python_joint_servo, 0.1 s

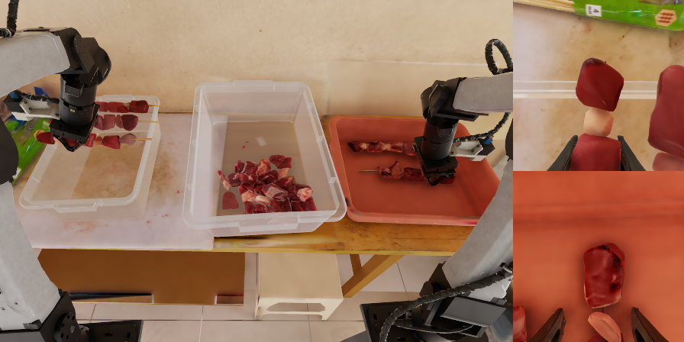R joints -17 114 74 -47 20 80, 334 -470 20, -5 -34 -94, -99 13 0, 60. L joints -1 118 99 -71 -30 -91, 397 388 115, 2 49 -87, 100 -1 2, 34. Camera -59 11 570, 61 -5 -79, -7 -100 2
right.servo_j([-0.289, 1.987, 1.294, -0.826, 0.346, 1.403])
right.gripper.move(0.060)
left.servo_j([-0.014, 2.053, 1.734, -1.242, -0.519, -1.580])
left.gripper.move(0.034)

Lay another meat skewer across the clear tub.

right.servo_j([-0.304, 1.988, 1.272, -0.803, 0.337, 1.384])
left.servo_j([-0.018, 2.025, 1.715, -1.227, -0.519, -1.568])
left.gripper.move(0.000)
